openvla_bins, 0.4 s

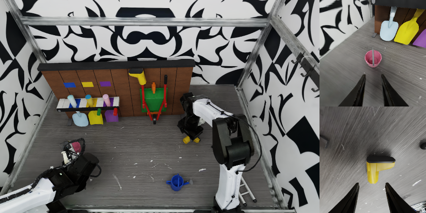R 137 141 940, -3 63 77, 65 60 -47, 58. L -363 216 828, -42 -27 87, 88 -36 32, 36. Camera 870, 2 -63 -78

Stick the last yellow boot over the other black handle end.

128 136 137 128 128 128 158 128 128 128 128 128 128 94
